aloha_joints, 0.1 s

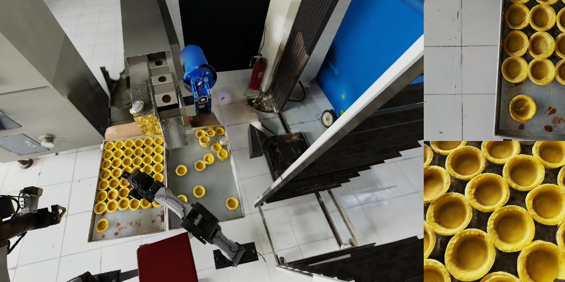R joints 46 123 100 -22 -6 -6, 392 108 118, 41 57 -71, 81 -59 -1, 76. L joints 13 77 98 -84 5 11, 275 378 294, 44 2 -90, 3 -100 -1, 92. Camera 45 -217 1062, 49 -9 -87, -18 -98 0
[0.236, 1.343, 1.704, -1.466, 0.096, 0.184, 1.00, 0.800, 2.150, 1.745, -0.381, -0.099, -0.110, 0.83]

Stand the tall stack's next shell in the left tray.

[0.236, 1.343, 1.704, -1.466, 0.096, 0.184, 1.00, 0.619, 2.183, 1.803, -0.434, -0.050, -0.065, 0.83]
